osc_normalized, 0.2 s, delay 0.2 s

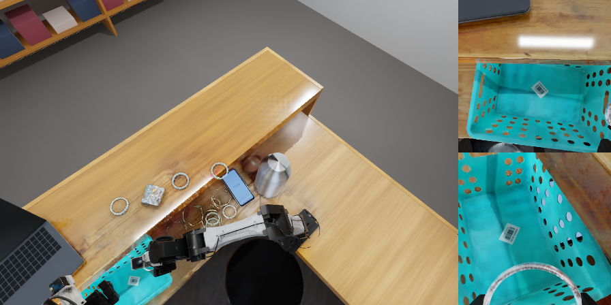R 280 200 177, 38 65 -66, 89 -44 8, 66. L 276 350 301, 46 -2 -89, 0 -100 2, 95. Camera 68 21 1092, 34 -30 -89, -67 -75 0

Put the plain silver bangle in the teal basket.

[0.022, 0.113, -0.142, -0.063, -0.017, 0.040, -0.27, 0.000, 0.000, 0.000, 0.000, 0.000, 0.000, -1.00]
